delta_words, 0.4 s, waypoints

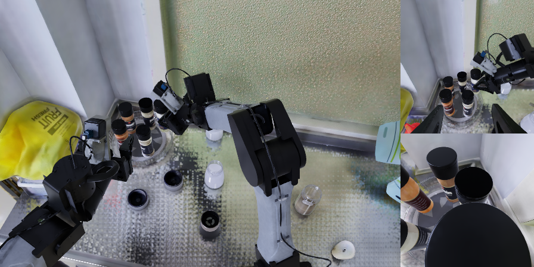R -105 712 590, -69 61 39, 49 0 87, 37. L -182 549 399, 19 16 97, 98 1 -19, 59. Camera 805, 0 80 60, 100 0 0

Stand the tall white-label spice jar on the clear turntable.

R left 15 down 23 near 6 ccw 4 tipleft 2 close 37 L right 0 tipaway 0 open 1
